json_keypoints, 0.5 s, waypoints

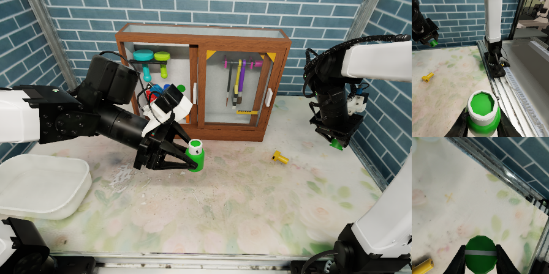R 303 -385 132, 1 -50 -87, -82 -50 28, 34. L 141 5 232, -20 -92 -34, -98 19 5, 34. Camera -118 -12 522, 74 -2 -68, 1 -100 3
{"right": {"points": [302.7, -325.2, 236.1, 325.3, -372.0, 124.7, 281.4, -398.7, 139.8]}, "left": {"points": [164.8, 115.1, 273.1, 114.7, 10.2, 233.0, 167.5, -0.2, 230.4]}}

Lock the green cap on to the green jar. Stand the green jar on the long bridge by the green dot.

{"right": {"points": [261.4, -303.7, 267.9, 267.9, -327.2, 150.0, 258.1, -344.1, 154.5]}, "left": {"points": [170.7, 114.7, 277.6, 141.3, 4.9, 237.9, 161.0, 1.5, 237.8]}}
